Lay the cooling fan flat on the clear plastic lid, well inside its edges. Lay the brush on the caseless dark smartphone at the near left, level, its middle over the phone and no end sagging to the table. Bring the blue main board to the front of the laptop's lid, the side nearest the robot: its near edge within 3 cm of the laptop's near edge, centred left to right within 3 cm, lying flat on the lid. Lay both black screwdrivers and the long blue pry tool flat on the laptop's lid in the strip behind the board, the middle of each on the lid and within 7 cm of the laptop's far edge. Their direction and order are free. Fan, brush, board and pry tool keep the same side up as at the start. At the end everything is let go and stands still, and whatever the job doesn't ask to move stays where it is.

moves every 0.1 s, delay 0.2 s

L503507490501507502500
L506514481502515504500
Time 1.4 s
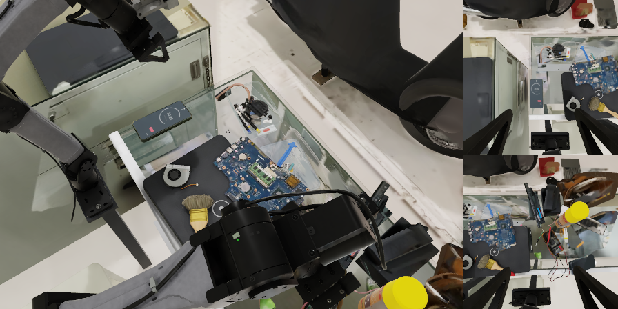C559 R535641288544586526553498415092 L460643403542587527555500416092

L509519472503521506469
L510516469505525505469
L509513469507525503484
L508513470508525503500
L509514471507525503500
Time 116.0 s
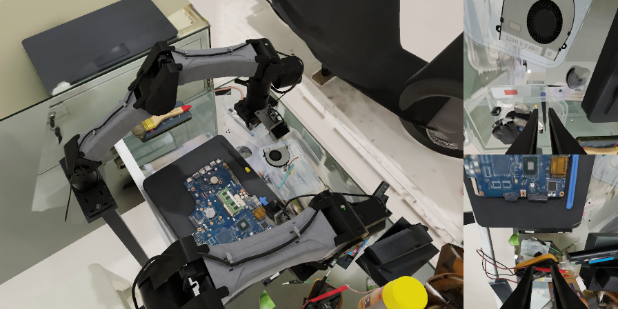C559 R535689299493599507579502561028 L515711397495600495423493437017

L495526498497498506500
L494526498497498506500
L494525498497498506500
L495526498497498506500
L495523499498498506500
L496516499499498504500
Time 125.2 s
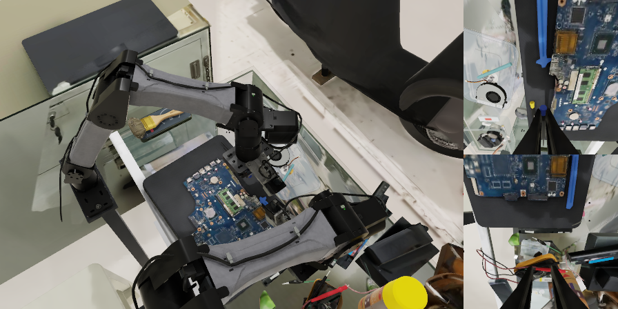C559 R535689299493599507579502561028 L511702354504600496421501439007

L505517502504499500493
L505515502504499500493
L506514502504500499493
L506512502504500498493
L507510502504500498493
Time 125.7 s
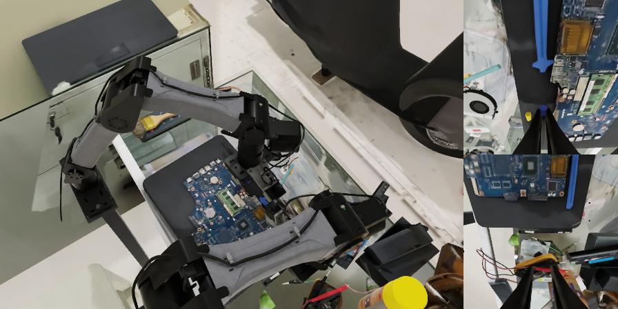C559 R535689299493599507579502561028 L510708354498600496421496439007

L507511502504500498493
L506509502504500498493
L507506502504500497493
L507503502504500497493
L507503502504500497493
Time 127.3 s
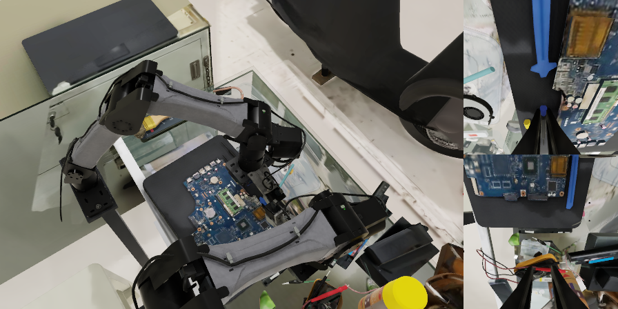C559 R535689299493599507579502561028 L511711354497600499421497439013

L500503500
L500503500
L500492500
L500481500
L500469499
L500458499
L493449500
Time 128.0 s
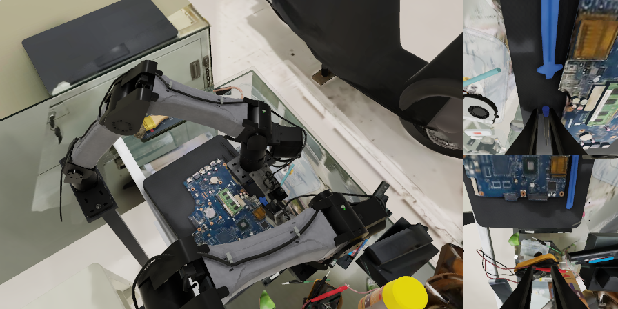C559 R535689299493599507579502561028 L513710354500600500421500439017

L485443501500500505500
L476451514500500506500
L467463527500501508500
L463475529500502509500
L463476539500502506500
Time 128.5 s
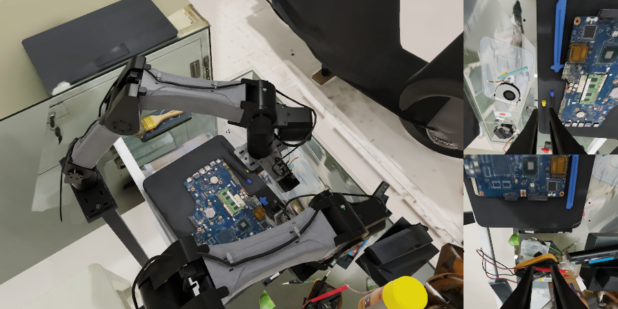C559 R535689299493599507579502561028 L517696355506600501421505439017

L462476541499503504500
L464475539499504502500
L468476540499505500500
L470478540499505499500
L473480538499506498500
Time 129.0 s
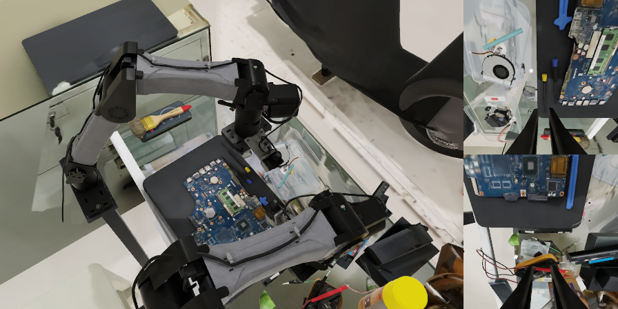C559 R535689299493599507579502561028 L509696368498600501422499438017

L475480539500506497500
L476480539500506497500
L477480537500506497500
L476480538500506497500
L475481539500506497500
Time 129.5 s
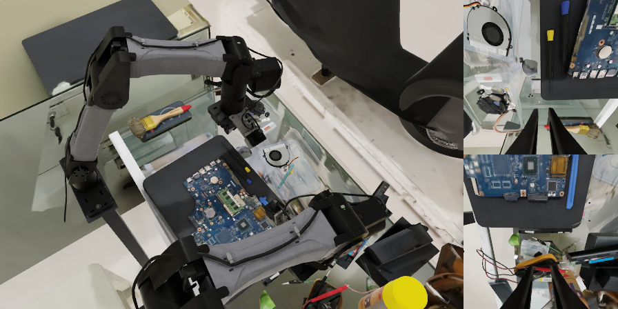C559 R535689299493599507579502561028 L499696385496600500420497440017

L475480537500506497500
L476487536500506497500
L477493534500506497500
L482492523500506497500
L488499515501505497500
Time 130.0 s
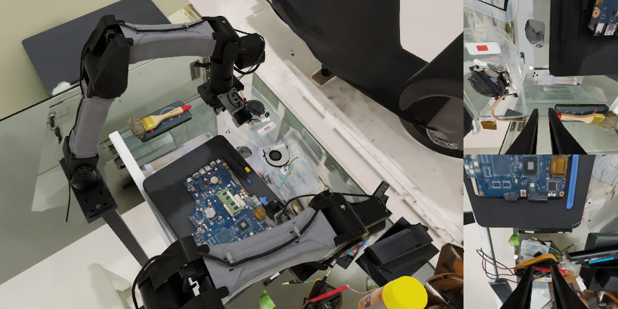C559 R535689299493599507579502561028 L492698401496600499419497441017

L492506508501505497500
L493503504500503498500
L496503504501502497500
L498503505501501497500
L495507503
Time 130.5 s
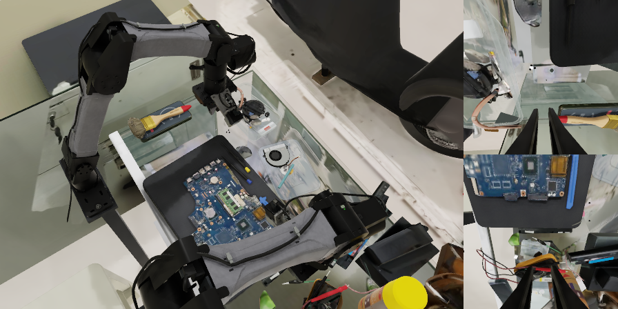C559 R535689299493599507579502561028 L489705406497600499417497444017

L495502503
L496502503
L495502502
L494502502
L493502501
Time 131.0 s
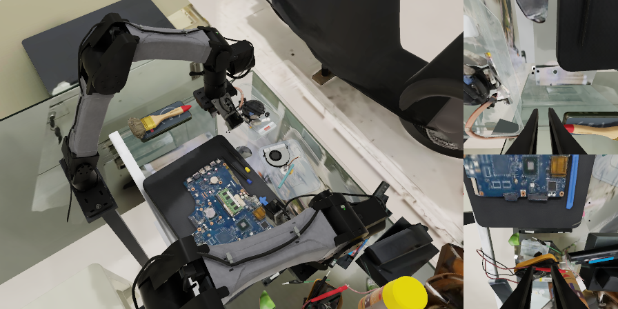C559 R535689299493599507579502561028 L489709407499600501417500444017

L493502501
L493504501
L492504501
L492503501
L492501500498501502500
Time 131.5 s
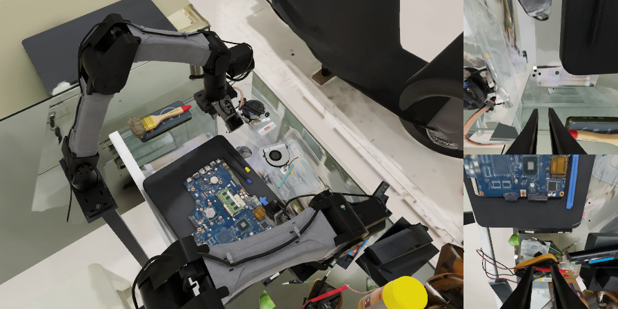C559 R535689299493599507579502561028 L490712407501600502417501444017

L492499500498501502500
L491498500498501502500
L491497500497501502500
L491497500497501502500
L492497499497501502500
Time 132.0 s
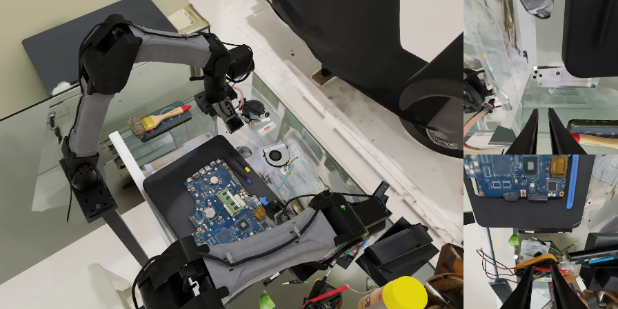C559 R535689299493599507579502561028 L490713407501600502417502444017

L493497497497501502500
L494497496498501502500
L496497495
L497497496
L499497497
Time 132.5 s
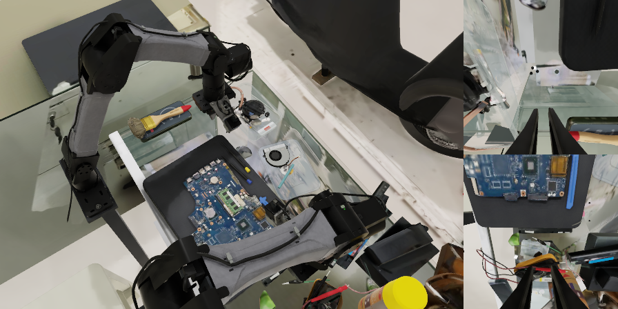C559 R535689299493599507579502561028 L488713408500600501416500445017

L500497498
L501497499
L502497499
L502497500
L502497500
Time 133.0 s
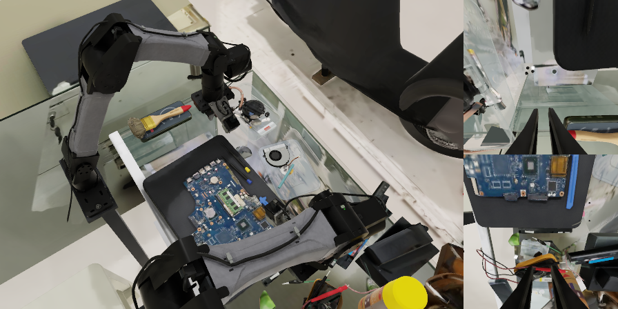C559 R535689299493599507579502561028 L487713407498600500416498445017

L502497500
L502497500
L502497500
L502497500
L502497500
L501497501
L501497501
L501497501
L507499504
L512500507
L511501507
L508506506
L504513503497499504500
L504515503497499504500
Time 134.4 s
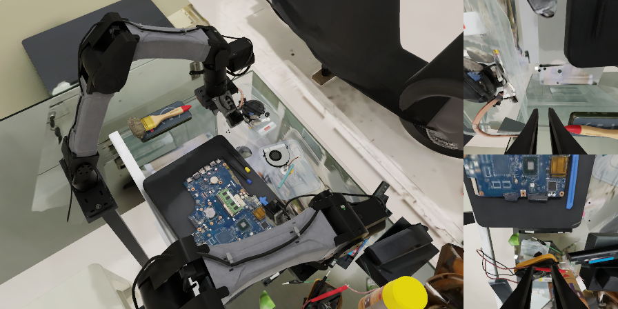C559 R535689299493599507579502561028 L491709409503600502416503446017

L505517504497500504500
L503518504497500505500
L504518504497500505500
L504518505497499504500
L504518505498499504500
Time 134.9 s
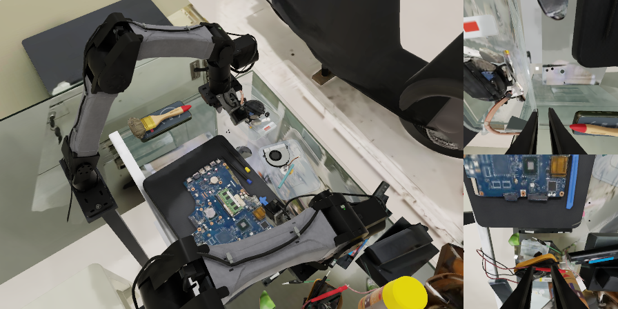C559 R535689299493599507579502561028 L494709411503600502416503446017

L503517504498499504500
L501517503498499504500
L499518502498500504500
L498518502498500504500
L498518502498500504500
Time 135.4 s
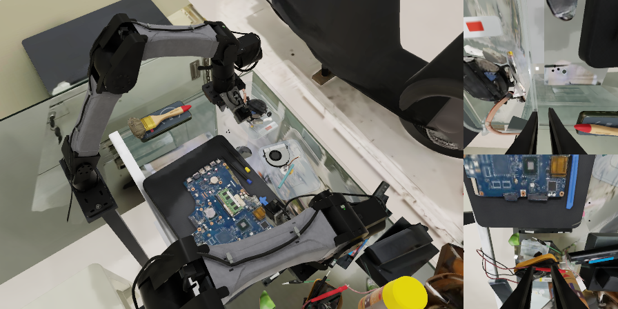C559 R535689299493599507579502561028 L496708412503600502416503446017

L498518502498499504500
L498516502498499504500
L499509502
L500502502
L500499502
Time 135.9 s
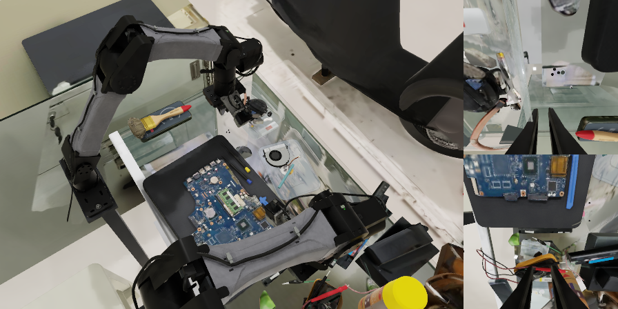C559 R535689299493599507579502561028 L495713411499600500416499445017

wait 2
L494495497
L488491493
L484485490
L481477489
L484459493502500497500
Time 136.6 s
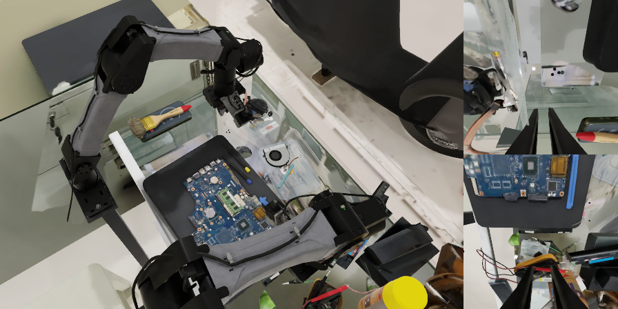C559 R535689299493599507579502561028 L495713412498600499416498445017

L484448495502500497500
L476445495
L471445495
L466451495
L464456495
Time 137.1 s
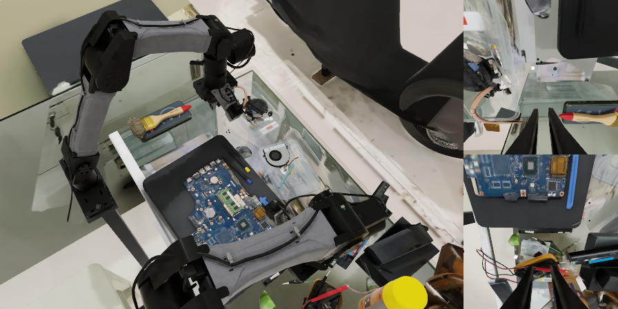C559 R535689299493599507579502561028 L488702410498600499417498444017

L465466495
L466475492
L472483491499503501500
L477487492499503501500
L484490493
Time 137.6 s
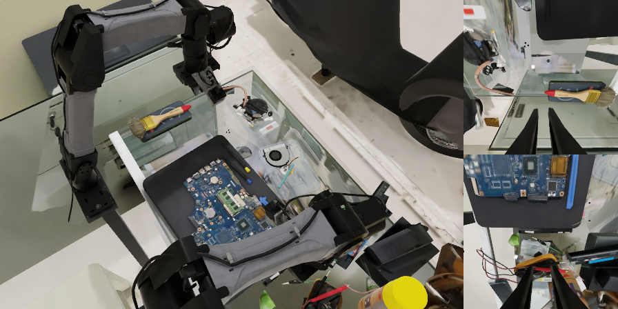C559 R535689299493599507579502561028 L478689410500600500418500443017

L488492493
L492493493
L493493493
L495493495
L497496497
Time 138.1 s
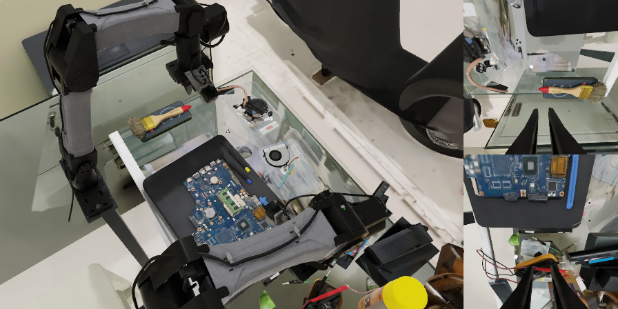C559 R535689299493599507579502561028 L474688409498600499417498444017

L499499498
L500502499
hold
hold
hold
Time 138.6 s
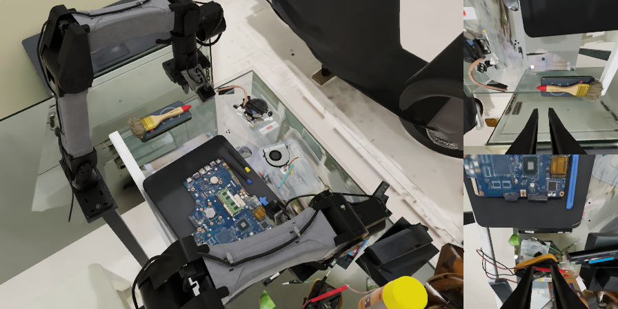C559 R535689299493599507579502561028 L473686409499600500416499445017

hold
hold
hold
hold
hold
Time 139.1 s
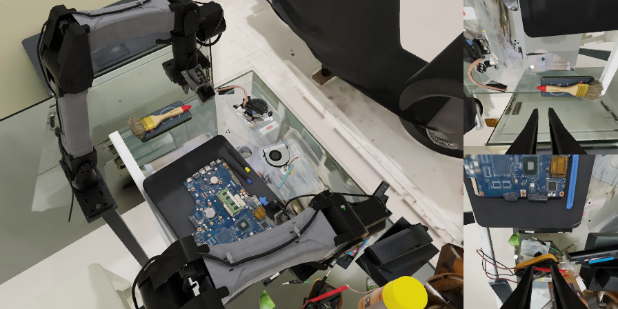C559 R535689299493599507579502561028 L472686409499600500416499445017

hold
hold
hold
hold
hold
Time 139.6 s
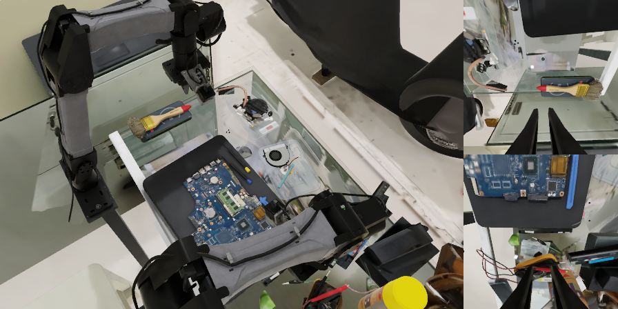C559 R535689299493599507579502561028 L472686409499600500416499445017

done
